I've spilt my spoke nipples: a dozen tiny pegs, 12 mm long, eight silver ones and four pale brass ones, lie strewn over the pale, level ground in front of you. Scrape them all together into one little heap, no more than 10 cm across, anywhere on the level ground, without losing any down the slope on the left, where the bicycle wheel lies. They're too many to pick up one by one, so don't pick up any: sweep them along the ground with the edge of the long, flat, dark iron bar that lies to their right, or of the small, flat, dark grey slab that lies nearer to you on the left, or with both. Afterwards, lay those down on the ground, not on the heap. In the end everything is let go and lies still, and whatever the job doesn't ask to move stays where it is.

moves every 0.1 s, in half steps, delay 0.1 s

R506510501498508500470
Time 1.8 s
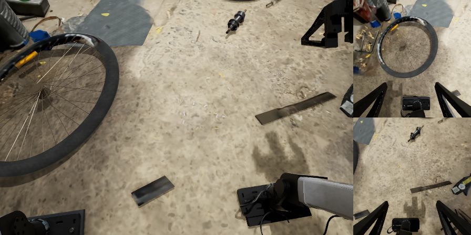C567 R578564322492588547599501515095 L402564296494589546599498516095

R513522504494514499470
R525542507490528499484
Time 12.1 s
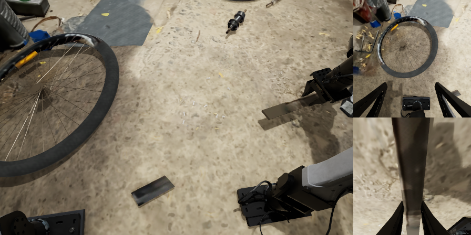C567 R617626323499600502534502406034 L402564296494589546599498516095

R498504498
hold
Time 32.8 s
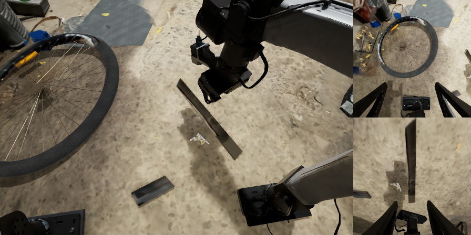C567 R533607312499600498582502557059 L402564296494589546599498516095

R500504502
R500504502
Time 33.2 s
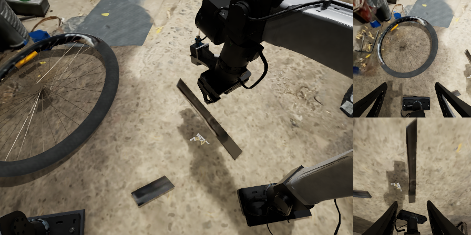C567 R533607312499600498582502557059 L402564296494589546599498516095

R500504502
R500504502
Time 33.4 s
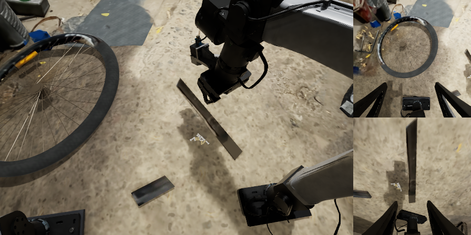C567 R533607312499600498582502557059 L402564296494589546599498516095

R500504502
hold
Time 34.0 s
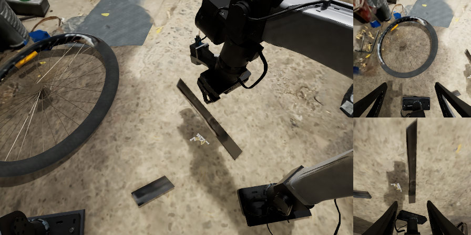C567 R533607312499600499582502557059 L402564296494589546599498516095

done
